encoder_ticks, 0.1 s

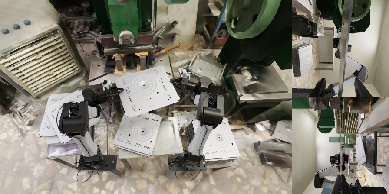R joints -12 117 57 67 -85 97, 429 -169 184, 29 96 1, 1 1 -100, 2. L joints 6 104 35 73 77 -96, 356 121 176, 33 -94 1, 3 2 100, 47. Camera -136 -17 966, 51 0 -86, 1 -100 0
1913,3380,2699,2811,1079,3149,2,2114,3230,2445,2880,2919,951,47

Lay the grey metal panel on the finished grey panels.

1911,3386,2701,2814,1090,3160,0,2118,3229,2444,2880,2928,953,48
